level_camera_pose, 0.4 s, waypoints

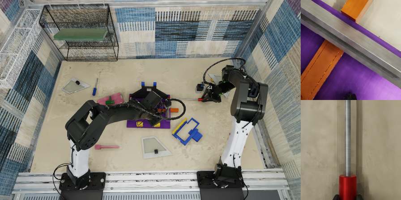R 285 876 521, -51 86 2, 4 0 100, 16. L 26 876 411, 41 88 24, 51 0 -86, 0. Camera 898, -2 86 51, 100 2 0
R571719380449586502504500600016 L507719353541588524551500414000

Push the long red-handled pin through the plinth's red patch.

R569718381450587502504499600000 L505722351537590522551500414000
